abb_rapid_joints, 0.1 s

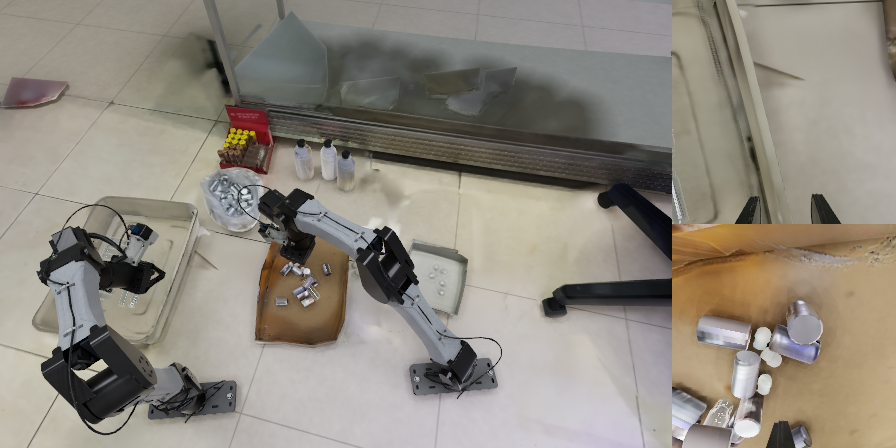R joints 46 139 127 -76 0 -17, 332 37 65, 2 2 -100, 89 -45 1, 0. L joints 32 79 65 -65 28 52, 266 380 165, 38 -32 -87, -42 -89 14, 29. Camera -143 -40 989, 52 -2 -85, -8 -100 -2
T_ROB_R: MoveAbsJ [46.3,138.9,127.0,-76.0,0.0,-16.7], vmax, fine, tool0;
T_ROB_R: g_MoveTo 0.0;
T_ROB_L: MoveAbsJ [31.6,79.5,64.8,-65.0,28.4,52.3], vmax, fine, tool0;
T_ROB_L: g_MoveTo 29.1;

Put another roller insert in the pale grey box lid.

T_ROB_R: MoveAbsJ [47.0,140.8,125.5,-74.6,-0.1,-15.5], vmax, fine, tool0;
T_ROB_L: g_MoveTo 28.9;
